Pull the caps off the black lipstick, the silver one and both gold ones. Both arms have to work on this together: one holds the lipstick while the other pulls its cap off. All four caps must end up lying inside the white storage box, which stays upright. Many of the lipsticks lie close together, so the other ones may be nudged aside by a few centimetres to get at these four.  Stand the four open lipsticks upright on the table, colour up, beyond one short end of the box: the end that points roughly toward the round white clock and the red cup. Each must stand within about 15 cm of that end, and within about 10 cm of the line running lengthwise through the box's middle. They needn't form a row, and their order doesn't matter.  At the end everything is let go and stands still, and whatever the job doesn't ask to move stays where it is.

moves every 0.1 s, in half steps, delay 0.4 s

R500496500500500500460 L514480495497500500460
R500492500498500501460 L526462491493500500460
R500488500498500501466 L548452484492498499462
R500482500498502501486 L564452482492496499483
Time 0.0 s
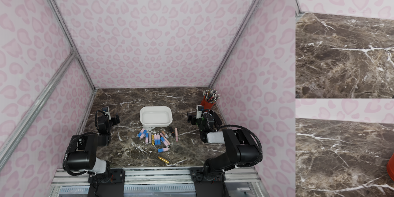C550 R588695380496537593600494506094 L430693377493535593599496509094

R500476503500500500493 L571474474486492498490
R501478504 L544496475484490499500
R502476506 L538496477484486499500
R499476506501502502500 L542492476487484500500
R499472506 L561484474490486497500
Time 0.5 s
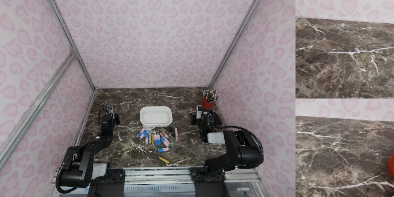C550 R588695379496539592600494507042 L441685374496537593600497506038

R499472506 L546482481495488496500
R502474506 L537484479493484498500
R502476503 L542486479494484499500
R504472505501502502500 L564484475493486498500
R502472506 L548490481494488499500
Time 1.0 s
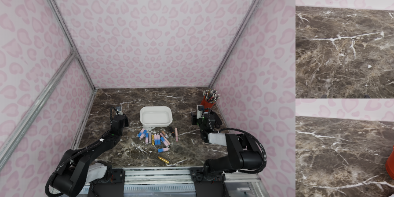C550 R588693378496540592600494507042 L456686368497546589600498505037

R502472506 L540496480493484500500
R501474504501502502500 L543498477493484500500
R502474503 L561496474490484500500
R502472503 L547494479494486499500
R502472503502504503500 L543496480493486500500
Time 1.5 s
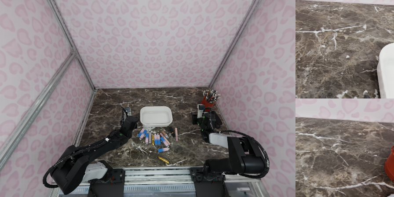C550 R588691378496540591600494507042 L469684363496550587600497506037

R504474502 L544500475493486500500
R504472502 L561498474491486502500
R505472504 L549498478494488502500
R504472505502504503500 L542500479494486502500
R505472504 L542502476492486503500
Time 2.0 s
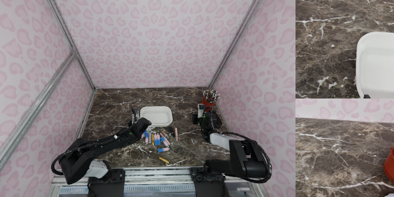C550 R588690377496541591600495507042 L482684359495555584600497508037

R504470502500504503500 L558502474492488503500
R504472502 L546500475495490504500
R504472502 L542502476494490505500
R506476501 L544502475495488506500
R504476499 L561502474494490505500
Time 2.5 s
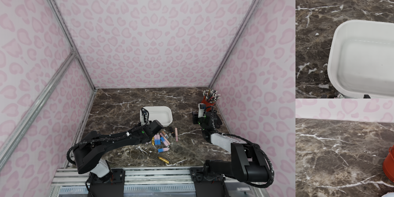C550 R588688376496542591600495506042 L497685354494560580599496510037

R506474501 L545504476495492506500
R506472501502504503500 L539506475493490508500
R506470501 L542506476493490508500
R503468500 L560506473492492506500
R504470502 L542510473493494508500
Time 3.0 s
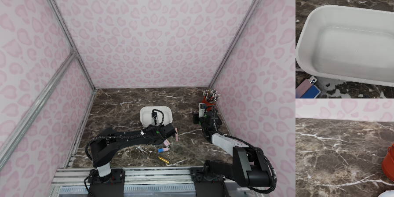C550 R589686375496543590600496506042 L512686349494564577599495511037

R504472499 L542512469490494507500
R506470498501504504500 L546514471487492510500
R504470499 L542512476488494507500
R505466496 L538518471486494508500
R504468495 L529520468483494510500
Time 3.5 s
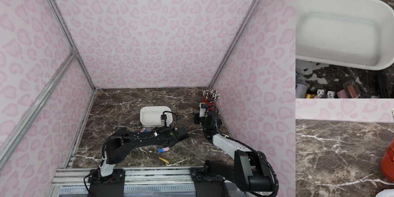C550 R589684374497544590600496505042 L526687344493567574599495514037

R506470491500504503500 L532516473482494509500
R504466492 L530520473480496510500
R506466491 L515520474480496513500
R506468491498504504500 L510520477480496513500
R507470490 L504520479478496511500
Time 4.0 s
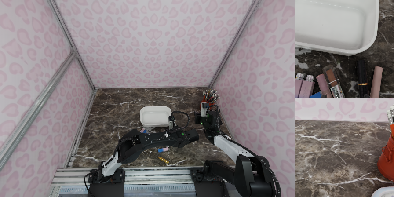C550 R590682373498544590600497504042 L538688341493572569598494516037

R504470489 L500520480478496511500
R504476492 L491518482482498513500
R502480496 L483516488488498514500
R500484500 L478514491492498513500
R500482503 L481512494496498511500
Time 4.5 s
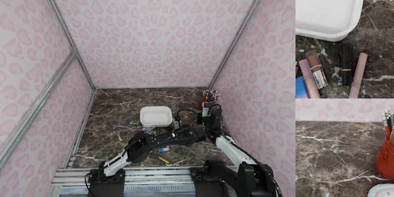C550 R590678371498545589600497503042 L547689338494579561598494518037

R501478504 L485510496497498510500
R501478504 L485510496497498510500
R501478504 L486508498499498508500
R500486503 L492506499499498506500
R500494500 L494502499
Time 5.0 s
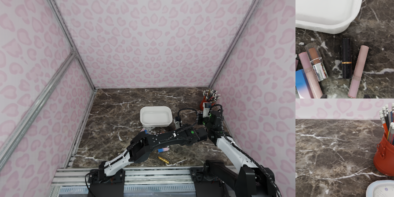C550 R591678369499547588600498502042 L547690336492582557598497518037

hold
hold
hold
hold
L500506517500500500493
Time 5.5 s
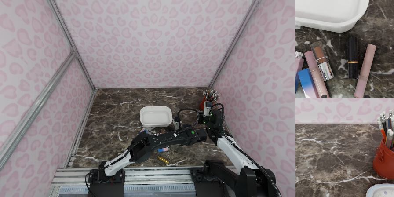C550 R591676370499545589600499502042 L545692336488582556598501519037

L498512531502498499493
L500528550
L498542567
L499560571501500502500
L501572564
L506570548
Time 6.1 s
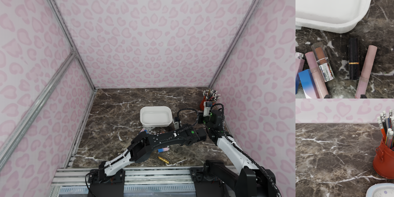C550 R591676370499545589600499502042 L545692338488582556598500521031

L508564537501504502500
L510542523
L510536517
L506534515
L502530513
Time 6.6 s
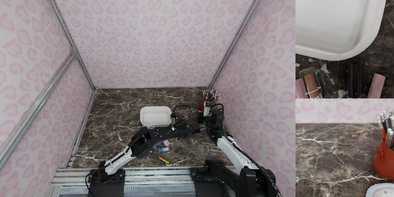C550 R591676370499545589600499502042 L543702349485582555597502523031

L500532513
L498532511
L500534510
L499534508
L500530507
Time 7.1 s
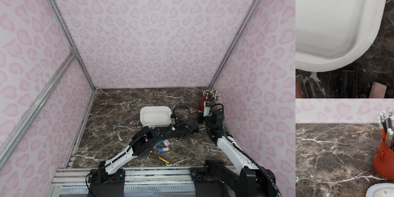C550 R591676370499545589600499502042 L544707351486582556597501522031

L500528507
L500526507
L498526507
L496526505
L496522505
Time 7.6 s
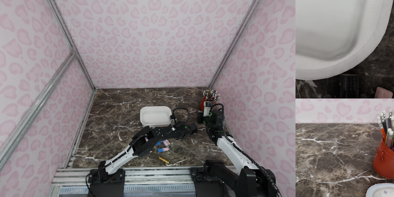C550 R591676370499545589600499502042 L544711352486582556597501522031

L496518505
L498516507
L496514505
L496514505
L496514505
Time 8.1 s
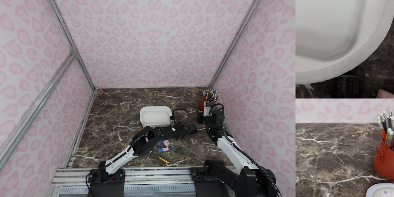C550 R591676370499545589600499502042 L544713352487582556597501522031

L498512504
L498508501
hold
hold
L499504498
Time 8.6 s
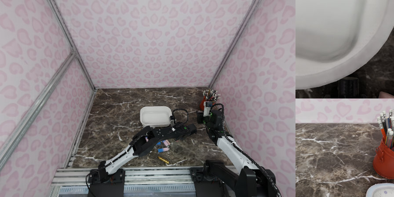C550 R591676370499545589600499502042 L544714352487582556598501522031

L499508498
L500500500
L500500500500500500500
hold
hold
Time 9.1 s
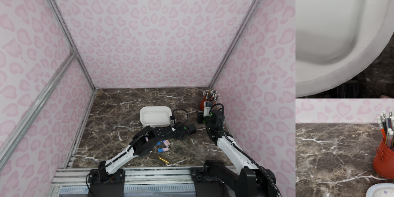C550 R591676370499545589600499502042 L544715353487581557598501521031

R496494501496496508500 L501500502500500500469
R492486499494490515500 L501500502500500500469
R476480498488484524500 L502498503500500500481
R460480493484480532500 L504498505500500500481
R443492488481476537500 L502484503500500500481
R438504481477474540500 L501468502
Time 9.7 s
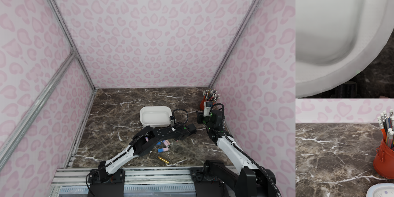C550 R591675370498546589600500503042 L545715353487581557598501521019

R437514480476474538500 L495440494502506489490
R437516480476474538500 L492414486503512478490
R450514483480480530500 L492406486504512475490
R451512485482482529500 L502384486508516464490
R451510485483482528500 L510376487511518454490
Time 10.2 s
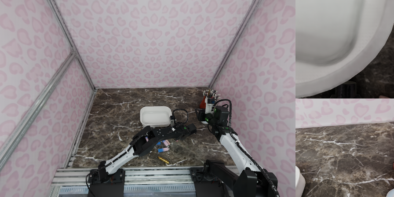C550 R585669370480548586598517514042 L544715353487581557598502521019

R452510486485482526500 L498386481510518457490
R448510484484480529500 L497382482511520454490
R442510483484478529500 L496382485513520450490
R442510483486480528500 L492390486511520454490
R440512483486478528500 L488388497511522452490
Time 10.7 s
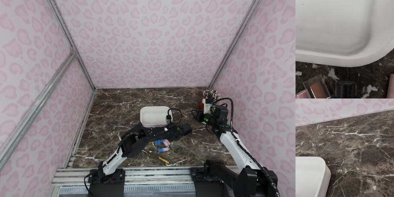C550 R577670367462549578591535522042 L537705348498583556599494513019

R440512483486478528500 L485386506511522452490
R442516483488480527500 L480394510511522454490
R441520482486478528500 L484396529512524453490
R437522480486478528500 L488400544511526452490
R440524480485480526500 L492410549511526454490
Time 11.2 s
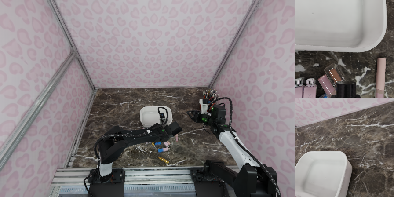C550 R569670365447546571582550529042 L528692343520580557597475501019

R433524478486478528500 L503412560512530453490
R429524476487476530500 L514414565514536449490
R440522480489480526500 L521422554515534454490
R438520481489478528500 L526424551517536450490
R434516482488476531500 L535422549517540447490
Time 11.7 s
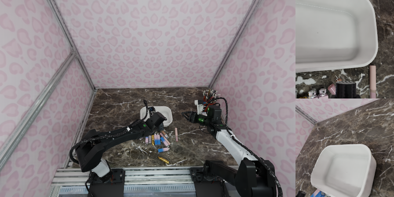C550 R559671363432541561569563534042 L518682351540574555590457494019

R431518482488472534500 L539426548519542443490
R434516482487470535500 L539434551518542441490
R445506487488470537500 L542438536520544440490
R450500487491468537500 L545434526521546439490
R456496485492468539500 L544428519523546438490
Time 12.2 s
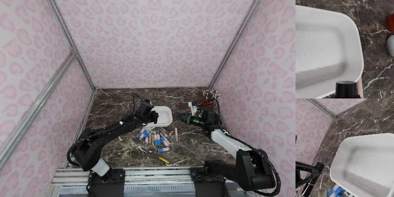C550 R547675360419532549553576538042 L515678364561562549577438483019

R461496482491466537500 L541424514523546438490
R473492480495474526500 L534424505521536452490
R476488481497476522500 L530426500521532454490
R475488484498478521500 L529426498520530457490
R475498486496480518500 L526434501518526461490
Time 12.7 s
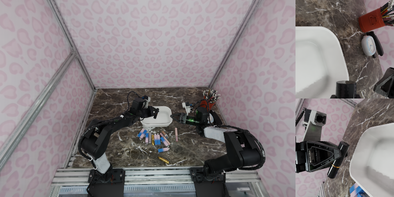C550 R538678361407517534529588537042 L518679373584541536552420471019

R476500491495482516500 L523442500517522467490
R476490495498484514500 L524436499519520468490
R479488498500486513500 L524432499520518473490
R485492496500490507500 L520434500518514477490
R488498494499494506500 L516434501518510481490
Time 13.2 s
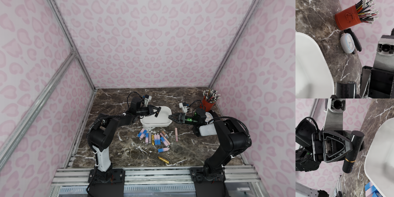C550 R535677360403504522512592536042 L521678375594523524531412464019

R492502493 L513432500520508483490
R492508496 L511436502519508486490
R492512496 L511442502518508487490
R492514496 L510444500516506488490
R493512498 L508452501514504489490
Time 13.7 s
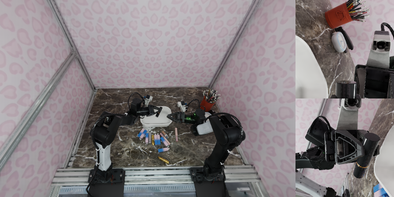C550 R533675360401498516504592538042 L523678375597516520522410463019

R497508500 L506466498510504493490
R500506500 L503478498508502497490
L502484499
L500492497
L499492498
